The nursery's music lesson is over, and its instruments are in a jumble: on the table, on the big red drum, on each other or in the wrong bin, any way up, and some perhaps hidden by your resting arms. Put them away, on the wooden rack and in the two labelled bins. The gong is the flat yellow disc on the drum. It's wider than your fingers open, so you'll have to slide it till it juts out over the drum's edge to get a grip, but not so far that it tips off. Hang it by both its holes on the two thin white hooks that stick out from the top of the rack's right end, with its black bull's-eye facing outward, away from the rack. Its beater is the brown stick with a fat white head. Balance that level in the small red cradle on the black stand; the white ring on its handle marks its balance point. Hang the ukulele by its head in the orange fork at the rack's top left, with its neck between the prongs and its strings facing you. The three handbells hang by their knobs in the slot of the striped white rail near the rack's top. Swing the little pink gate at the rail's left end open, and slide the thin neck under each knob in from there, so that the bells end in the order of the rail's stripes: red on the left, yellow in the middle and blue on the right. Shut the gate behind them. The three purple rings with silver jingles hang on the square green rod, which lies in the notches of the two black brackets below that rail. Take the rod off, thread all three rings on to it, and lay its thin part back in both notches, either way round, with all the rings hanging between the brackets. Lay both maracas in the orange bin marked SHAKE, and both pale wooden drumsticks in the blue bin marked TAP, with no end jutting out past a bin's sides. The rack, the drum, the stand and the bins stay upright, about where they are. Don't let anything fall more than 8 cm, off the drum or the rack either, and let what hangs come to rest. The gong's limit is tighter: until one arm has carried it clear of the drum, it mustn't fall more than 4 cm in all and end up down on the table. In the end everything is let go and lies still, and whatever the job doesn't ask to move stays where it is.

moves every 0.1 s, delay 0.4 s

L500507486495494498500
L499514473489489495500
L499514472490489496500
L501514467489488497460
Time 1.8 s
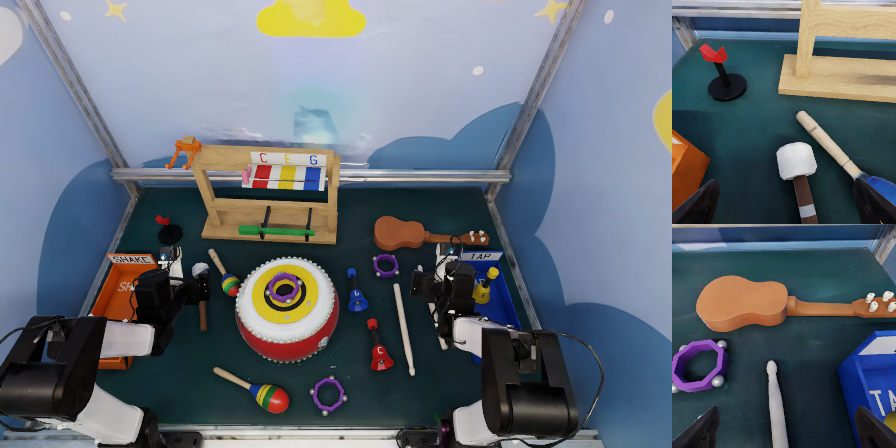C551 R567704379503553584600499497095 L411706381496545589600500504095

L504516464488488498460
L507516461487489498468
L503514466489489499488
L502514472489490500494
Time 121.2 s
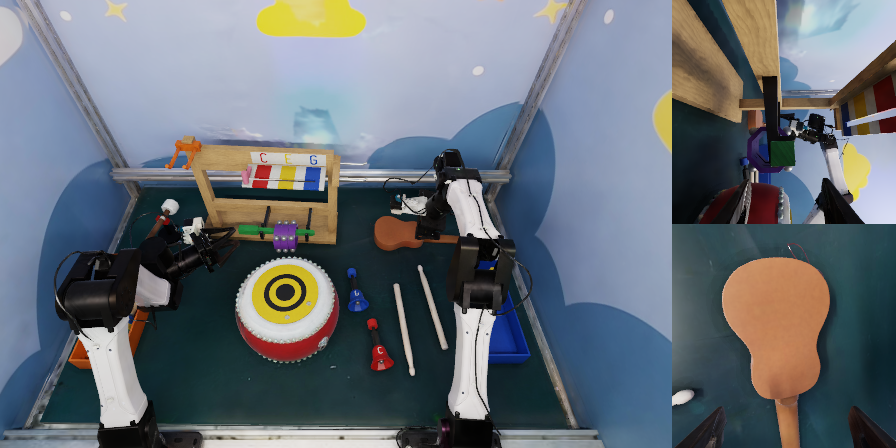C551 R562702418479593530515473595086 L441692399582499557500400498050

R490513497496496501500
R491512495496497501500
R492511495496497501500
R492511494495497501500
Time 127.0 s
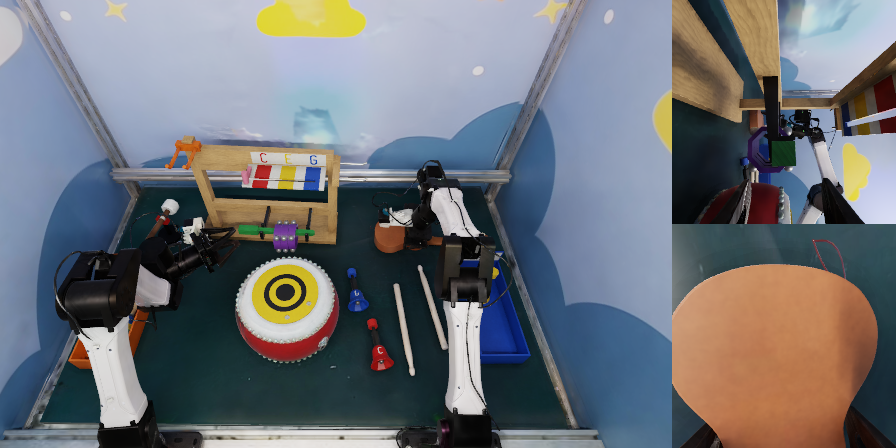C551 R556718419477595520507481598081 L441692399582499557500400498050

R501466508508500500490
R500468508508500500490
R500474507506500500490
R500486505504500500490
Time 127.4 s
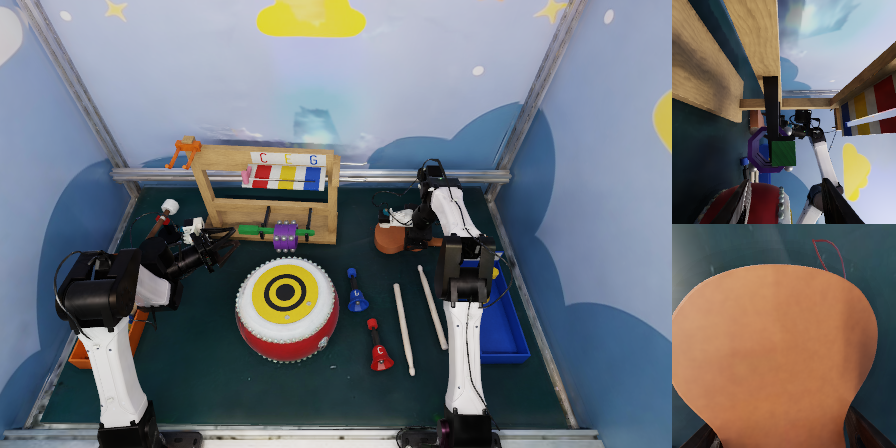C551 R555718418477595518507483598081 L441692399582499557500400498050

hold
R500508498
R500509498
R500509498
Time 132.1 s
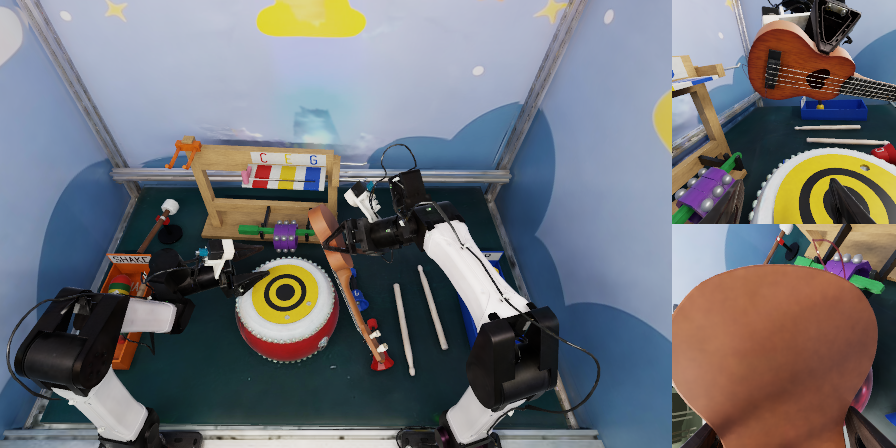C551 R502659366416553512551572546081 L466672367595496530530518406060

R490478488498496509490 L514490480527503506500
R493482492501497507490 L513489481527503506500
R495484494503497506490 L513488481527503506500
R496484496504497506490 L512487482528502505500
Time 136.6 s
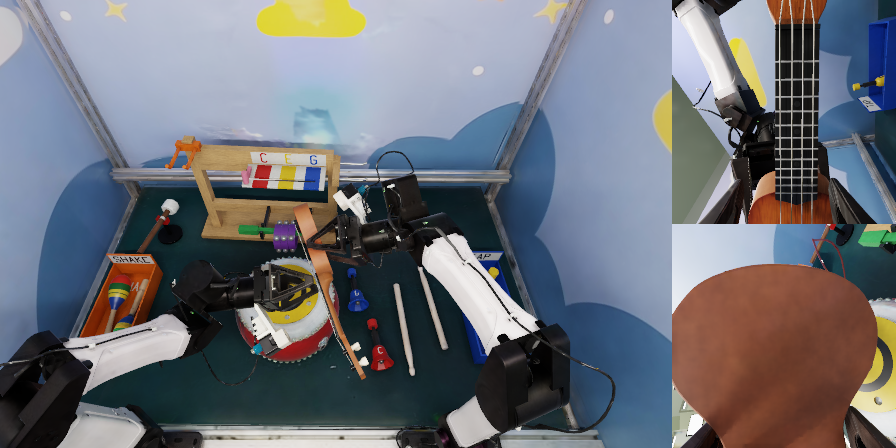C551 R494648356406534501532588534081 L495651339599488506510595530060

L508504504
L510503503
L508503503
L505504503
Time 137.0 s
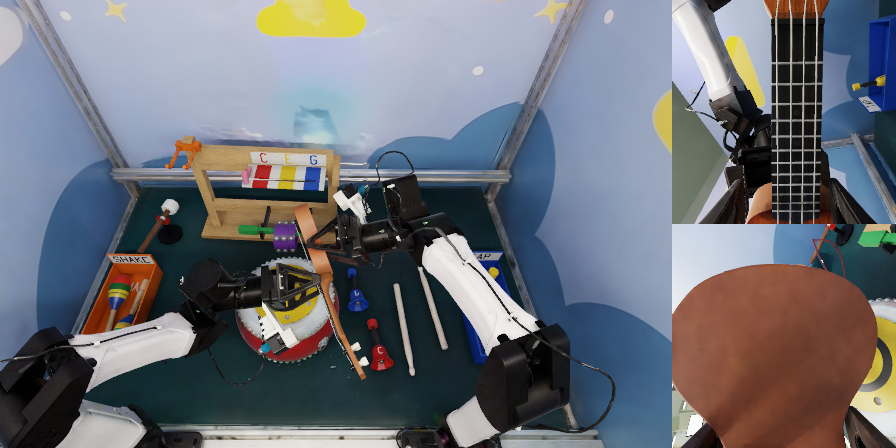C551 R494648356406534501532588534081 L498651340599488508509595529060

L503504503
L502504503
L502504503
L502504503
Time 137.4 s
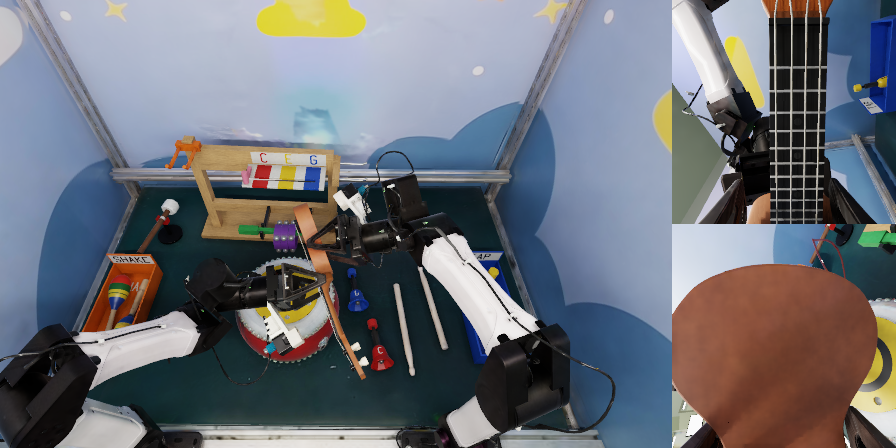C551 R494648356406534501532588534081 L500651339599488507509595529060

L502503502
L501502501
hold
hold
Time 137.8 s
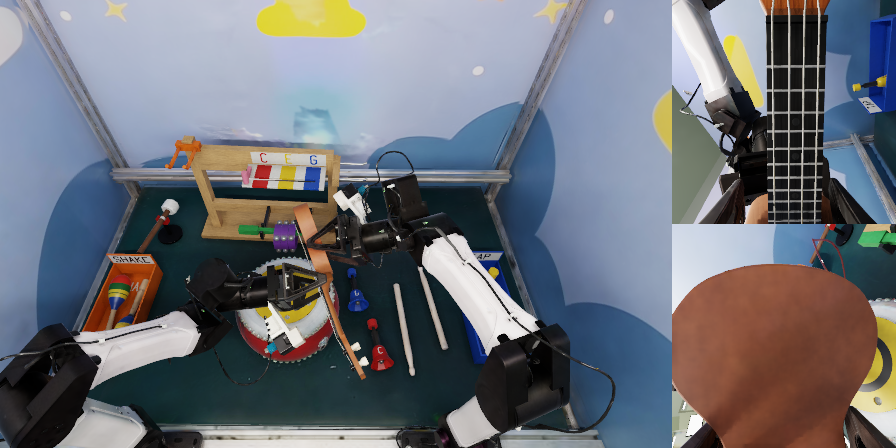C551 R494648356406534501532588534081 L500651340599489508509595529060

hold
L500499500500501500460
L500499500500501500460
L500499500500501500460
L499499500500501499470
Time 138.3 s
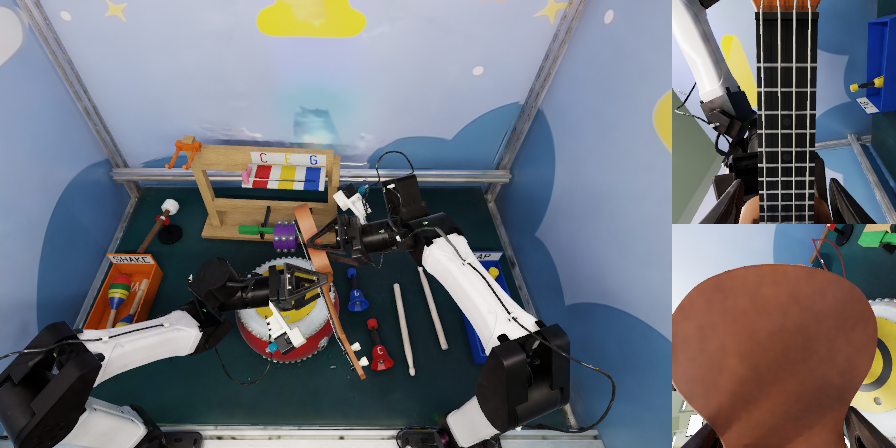C551 R494648356406534501532588534081 L501652340599489508508596528060

L499499500501501499470
L500499500500501499470
L500498499
L500498498
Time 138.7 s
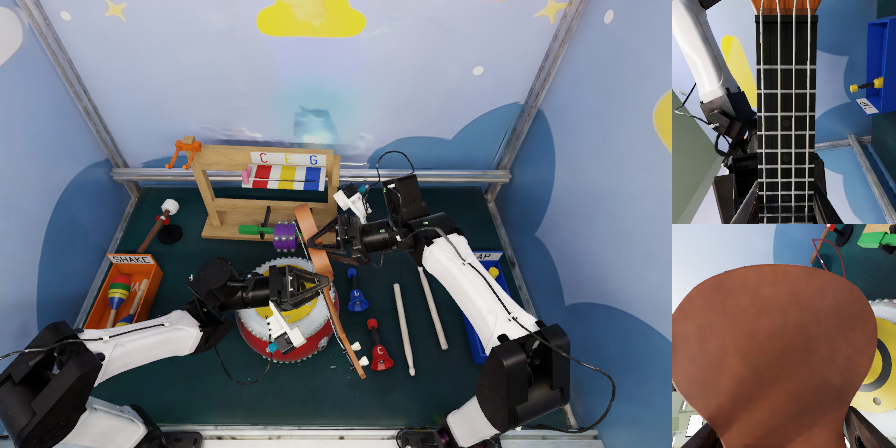C551 R494648357406534501532588534081 L501652340599489508508596528032

L500498499
hold
hold
hold
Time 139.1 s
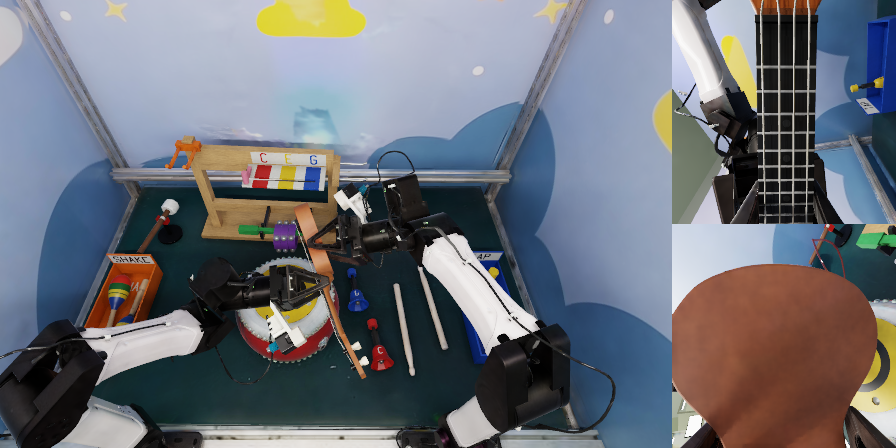C551 R494648357406534501533588534081 L501652340599489507508596528032

hold
hold
hold
hold
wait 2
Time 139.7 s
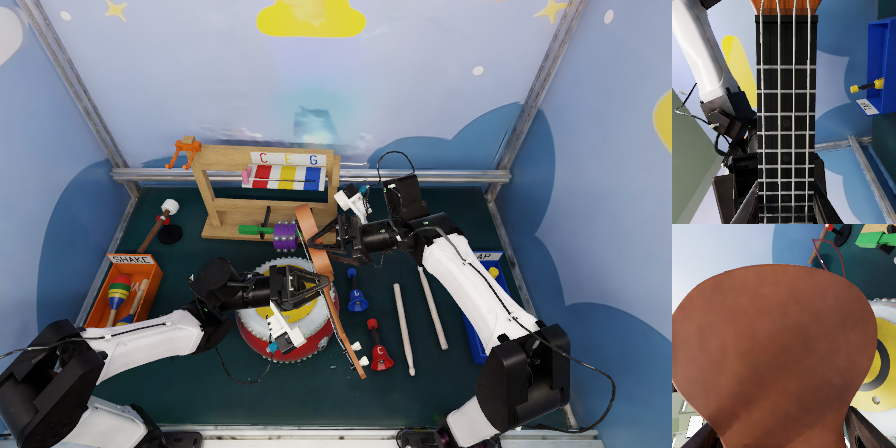C551 R494648357406535501533588533081 L501652340599489507509596528032

hold
R499499500501499500516
R499499500501499500516
R499499500501499500514
hold
R500497499
R500497499
R500497499
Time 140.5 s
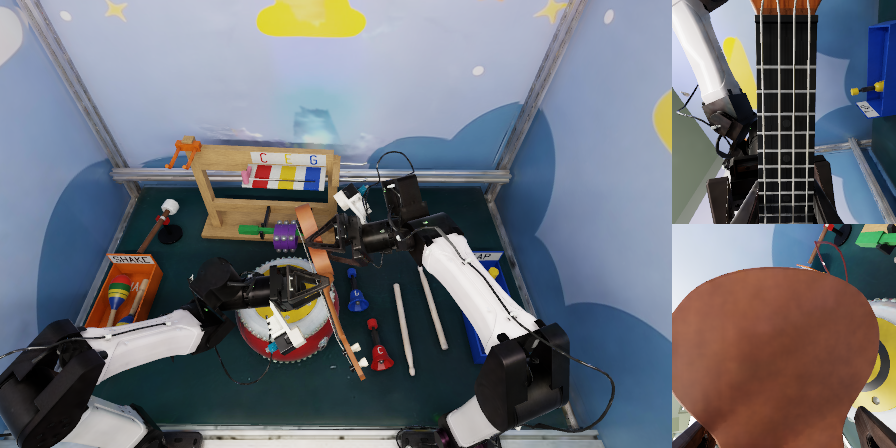C551 R494648357406535501533588534095 L501652340599489506509596527032

R500497500
R510497497498500500500
R520498494497499499500
R530497492496499499500
R536494491496499499500
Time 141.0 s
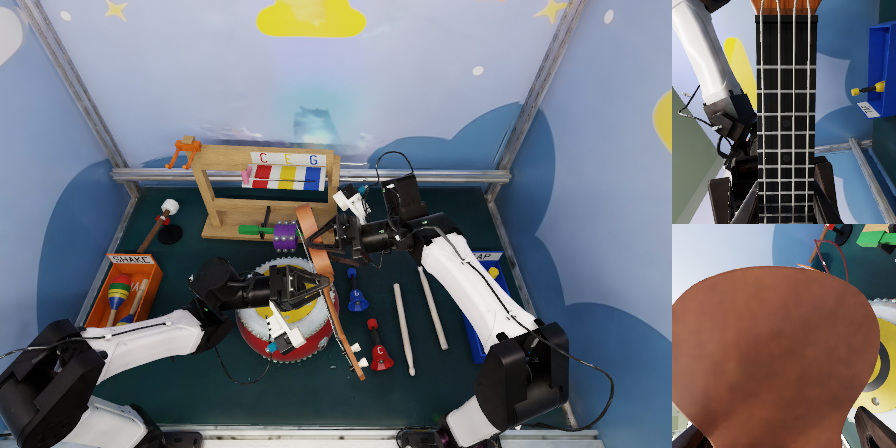C551 R494649357406535501533588534095 L501652340599489506509596527032

R539490490497499500500 L493500508496496499490
R541489490497498500500 L487501515490493497490
R531494490496498500500 L487501514490493497490
R525497495496499500500 L480503520486491496490
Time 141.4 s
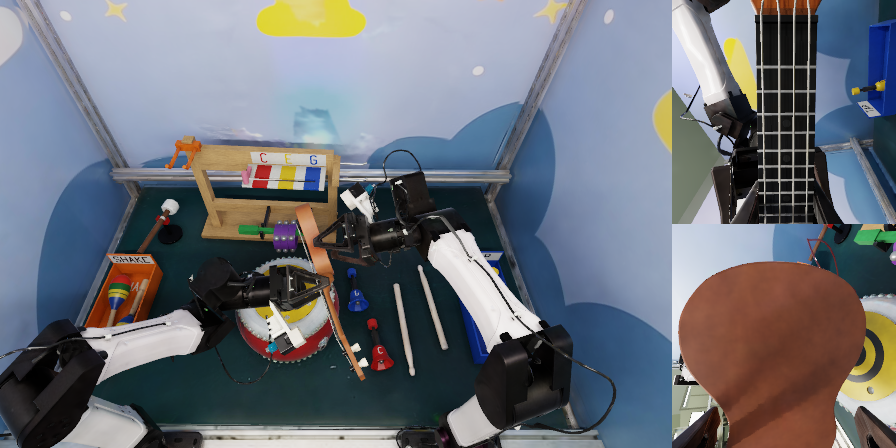C551 R498647356406535500533588534095 L501652340599489506509596528032

R521498499497500500500 L475506522482489495490
R515497500 L469508525480487493490
R510499499 L467506526479487492490
R504501495496500501500 L466503524480487490490
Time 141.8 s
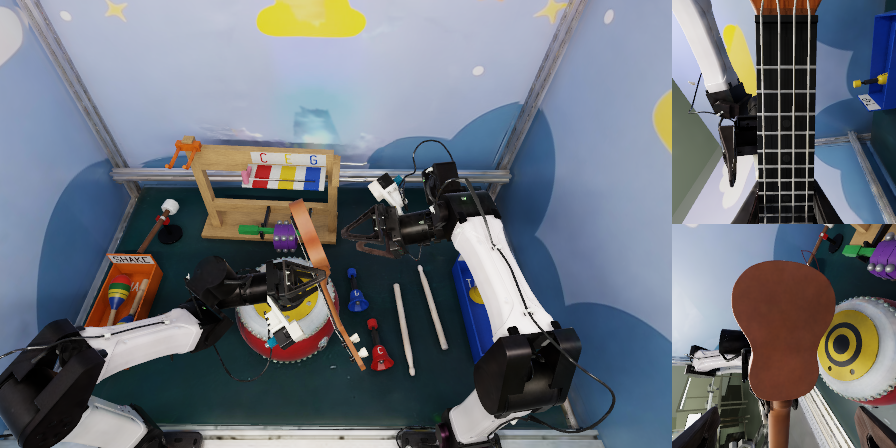C551 R511642357406535502533587535095 L499651343598487511510597524032

R502502495496500501500 L466501524480487489490
R502501496496500501500 L466501522481487488490
R502501497496500501500 L466502522481487487490
R501502497496500501500 L465502522481487486490
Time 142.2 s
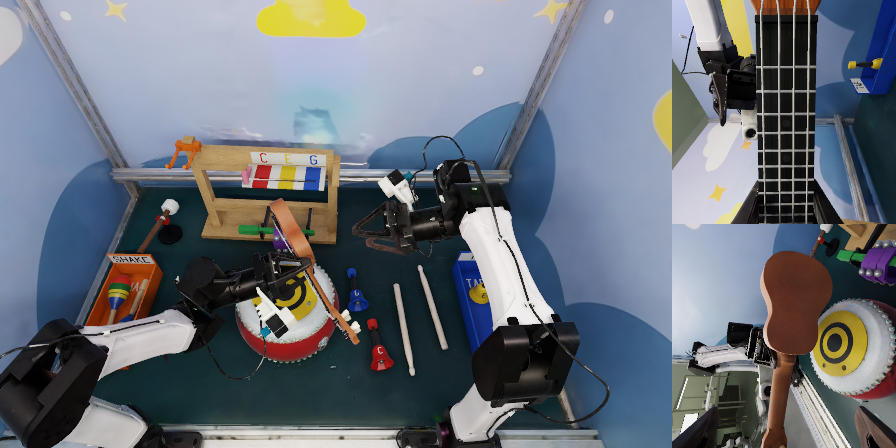C551 R515641358406535503534587537095 L491654352595486526512599508032

R501502498 L464502522482487485490
R501501500 L464503522482487485490
L464504522482488484490
R501502501 L464507521482488484490
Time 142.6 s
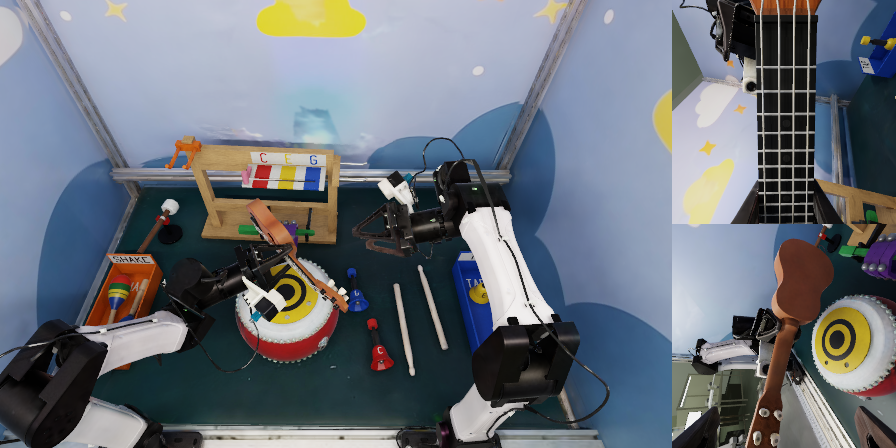C551 R515641357406535501533588535095 L482654360589483542521597493032

L464509521483488483490
L464511521483488482490
L463512522483488482490
L462511520484488481490
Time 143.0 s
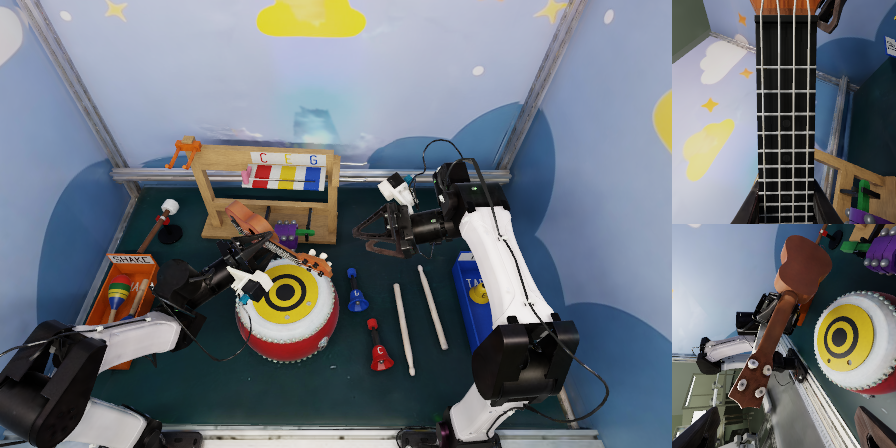C551 R515641356406534501532588534095 L473654367581480555534593484032

L461510519485488481490
L462511518485489480490
L462511518486489479490
L461511517487489479490
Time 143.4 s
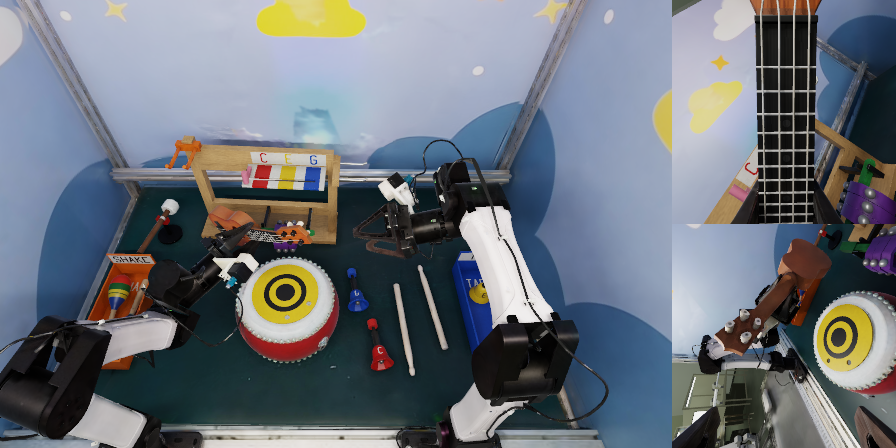C551 R515641357406534501532589533095 L463655375570478568550584476032

L461511516488489479490
L460510515489489478490
L461510514490489477490
L461509514491489477490
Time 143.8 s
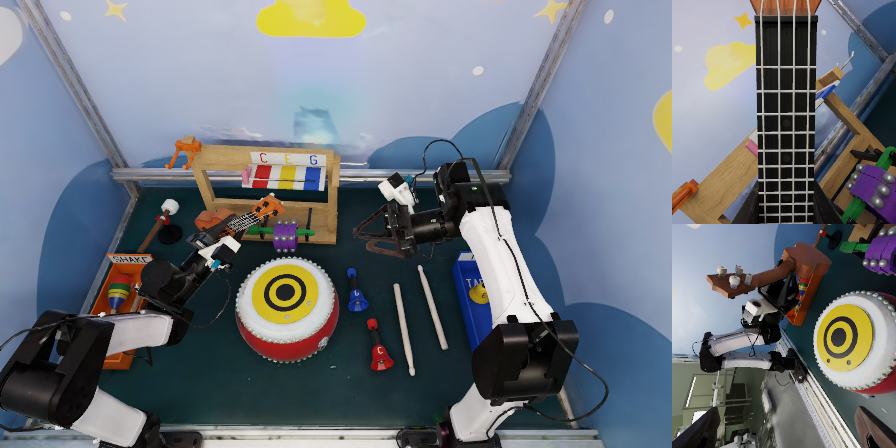C551 R515641357406534501532589533095 L451656382555476580568568474032

L461508514492489477490
L460506514494489476490
L460504515495489476490
L463502515497491476490
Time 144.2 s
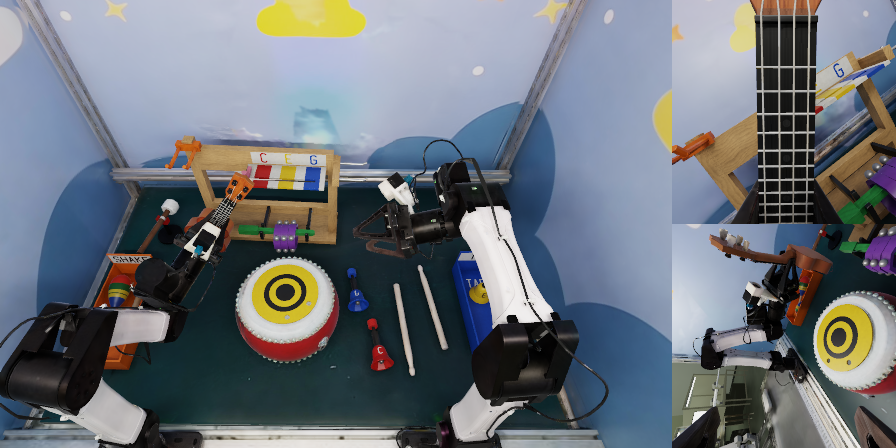C551 R515641357406534501532589533095 L439659388540476588582551476032

L467500513499492478490
L474500510500494481490
L479500508500495484490
L483499507501496486490
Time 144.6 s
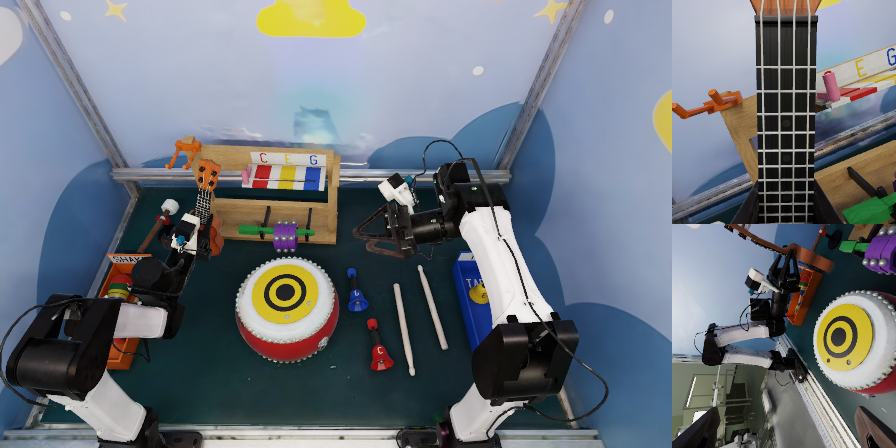C551 R515641357406534501532589533095 L428662393524477594593532483032

L485498506501497488490
L486500506501497490490
L487500505500498491490
L489501505500498492490
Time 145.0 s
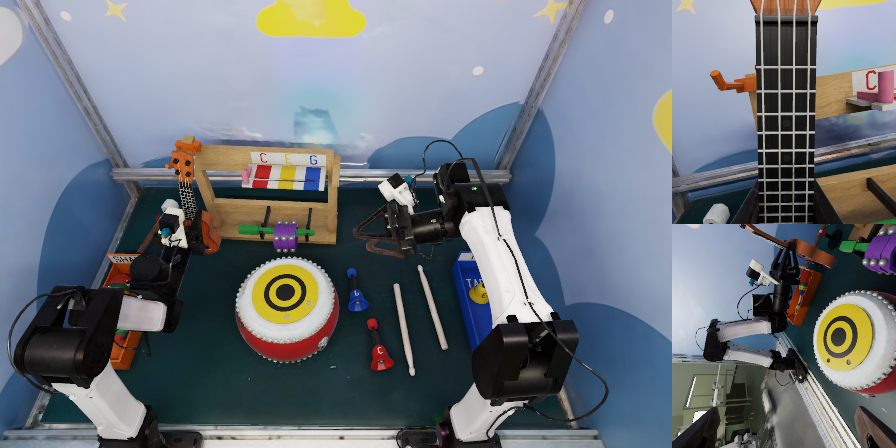C551 R515641357406534501532589533095 L421664397514477596598517489032

L490502505500498493490
L492504505500499494490
L494504504500499496490
L495502501500500497490
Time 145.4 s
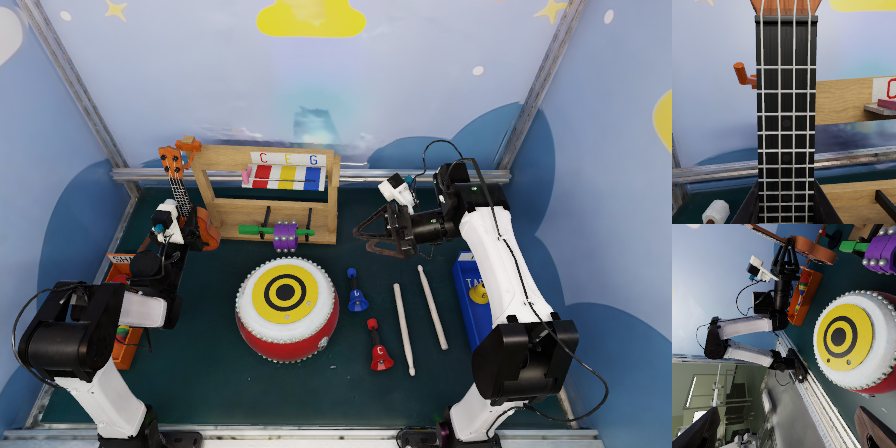C551 R515641357406534501532589533095 L418663400509476597599507493032

L496499500
L497498499
L497499499
L498499499
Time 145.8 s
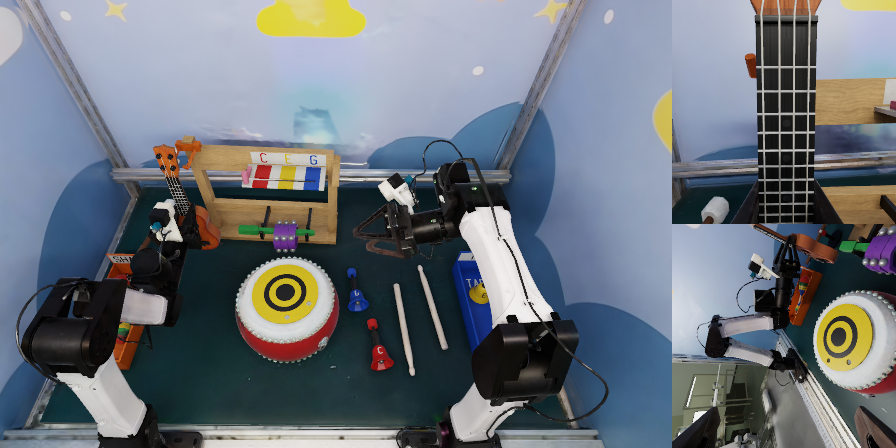C551 R515641357406534501532589533095 L416664401506476597600503494032

L500499499
hold
hold
hold
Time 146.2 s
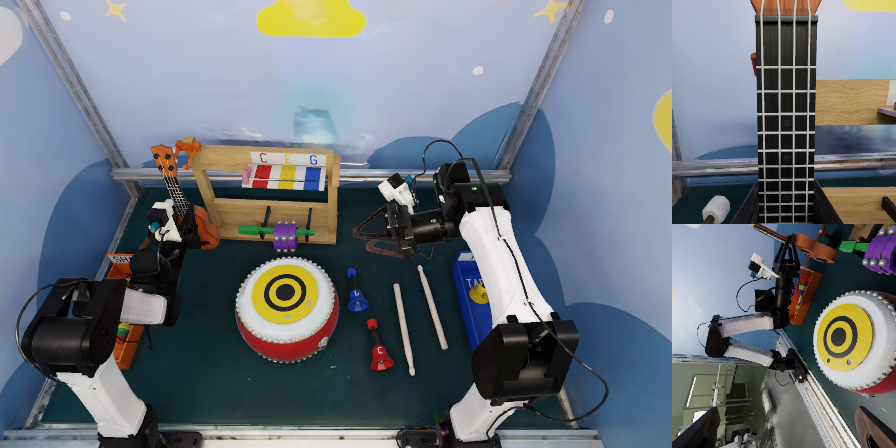C551 R515641357406534501532589533095 L415665401506476597600502495032

hold
hold
hold
hold
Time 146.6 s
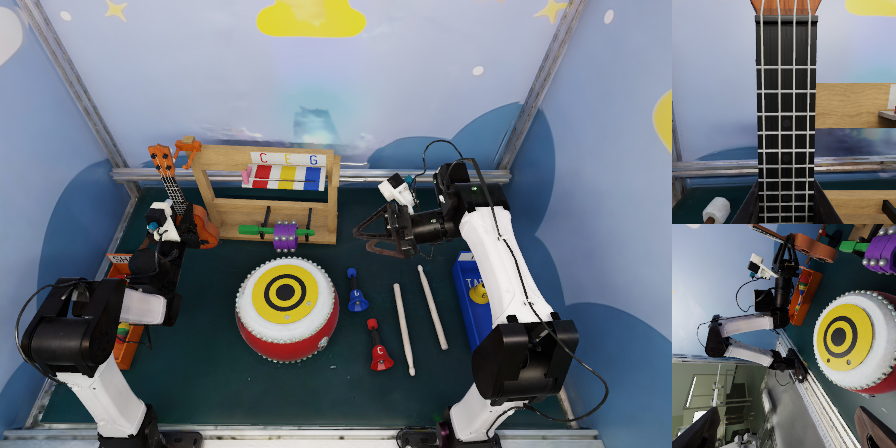C551 R515641357406534501532589533095 L415664401505475597600501495032

hold
L502502503500502500490
L504502507500505500490
L503501510500506500490
L501498511501505500490
L500496513501503500490
L501498514
L502499515
L502501516
